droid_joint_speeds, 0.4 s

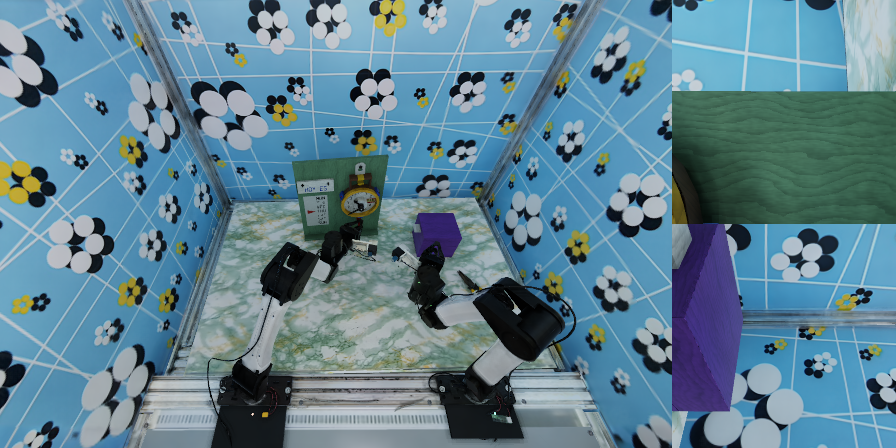R joints 34 95 25 70 62 -89, 363 -239 172, 88 -47 0, 0 -1 100, 28. L joints -29 136 72 63 5 90, 523 -12 99, 82 -58 -3, -3 1 -100, 29. Camera -129 66 893, 64 1 -77, 0 -100 -2

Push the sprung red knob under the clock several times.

[0.00, 0.00, 0.00, 0.00, 0.00, 0.00, 0.69, 0.00, 0.08, -0.02, -0.11, -0.01, 0.01, 0.70]
